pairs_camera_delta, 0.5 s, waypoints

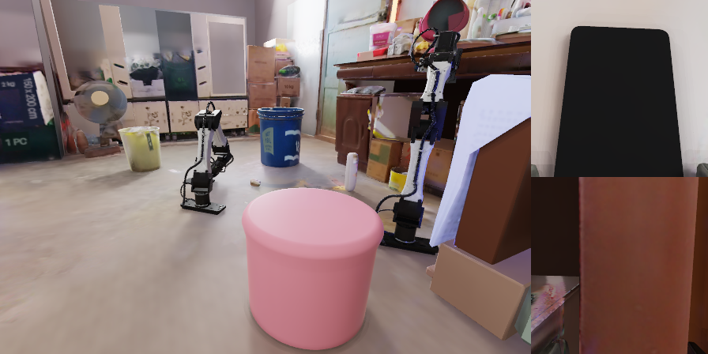R 745 -435 1053, 72 -19 67, 1 -96 -29, 74. L -351 19 1493, -69 64 34, 18 -30 94, 94. Camera 512, 0 -95 -32

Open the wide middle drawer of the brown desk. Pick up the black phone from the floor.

R: position x=+0 y=-5 z=-2 rotation rx=+0.5 ry=-0.1 rz=-0.3 grip=-57 | L: position x=+1 y=+10 z=-1 rotation rx=+0.2 ry=+0.5 rz=+0.2 grip=-61
